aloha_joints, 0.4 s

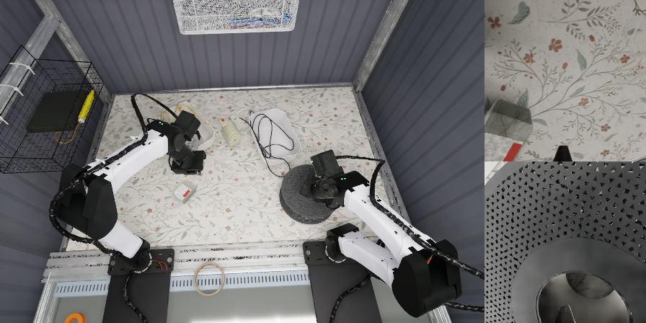R joints 18 52 29 -44 -2 42, 190 -242 66, 35 14 -92, -36 -89 -28, 0. L joints -29 92 70 -59 12 -22, 259 123 109, 3 -25 -97, -14 -96 24, 0. Camera -158 -11 871, 51 -1 -86, -5 -100 -1
[-0.511, 1.609, 1.215, -1.023, 0.208, -0.388, 0.00, 0.310, 0.914, 0.512, -0.775, -0.029, 0.734, 0.00]

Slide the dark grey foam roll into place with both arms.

[-0.531, 1.659, 1.225, -0.984, 0.229, -0.294, 0.00, 0.643, 0.931, 0.492, -0.778, 0.089, 1.195, 0.00]
